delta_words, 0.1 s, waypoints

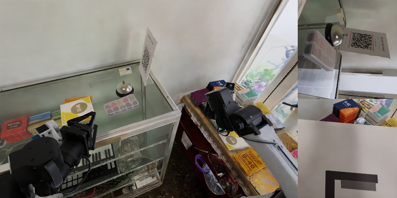R 313 496 413, 37 57 73, 91 -9 -39, 81. L -169 376 262, 22 19 96, 13 -98 16, 53. Camera 862, 0 73 69, 100 0 0

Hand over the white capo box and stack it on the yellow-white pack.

R left 13 up 23 near 22 tipaway 2 ccw 2 tipright 1 close 41 L right 16 down 1 near 3 tipaway 2 cw 5 tipleft 2 open 1
